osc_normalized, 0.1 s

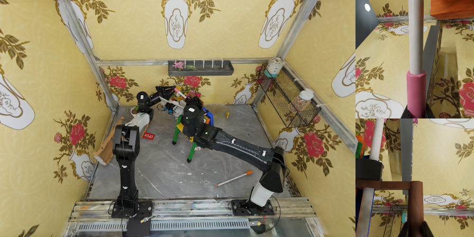R 376 -21 419, 98 -22 -1, 1 3 100, 15. L 533 86 364, 39 -88 27, 17 -22 -96, 15. Camera -140 64 889, 65 0 -76, -1 -100 -1

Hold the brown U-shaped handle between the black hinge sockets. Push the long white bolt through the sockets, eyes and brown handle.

[0.003, -0.005, -0.006, -0.002, -0.010, 0.000, 1.00, -0.002, -0.005, -0.004, 0.031, 0.031, -0.009, 1.00]
